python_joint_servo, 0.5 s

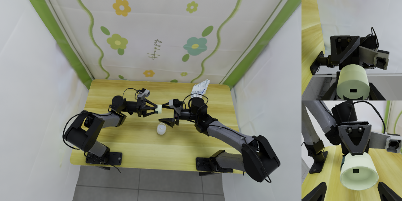R joints 35 74 33 26 -50 -8, 211 0 202, 7 98 -16, 99 -8 -8, 79. L joints -25 89 28 75 68 -105, 224 37 220, -6 -100 7, 5 7 100, 44. Camera -121 42 946, 47 2 -88, 6 -100 0
right.servo_j([0.605, 1.297, 0.580, 0.462, -0.872, -0.132])
right.gripper.move(0.079)
left.servo_j([-0.436, 1.547, 0.486, 1.304, 1.190, -1.837])
left.gripper.move(0.044)

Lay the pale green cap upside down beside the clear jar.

right.servo_j([0.617, 1.302, 0.601, 0.559, -0.855, -0.113])
right.gripper.move(0.080)
left.servo_j([-0.436, 1.536, 0.482, 1.330, 1.191, -1.831])
left.gripper.move(0.034)
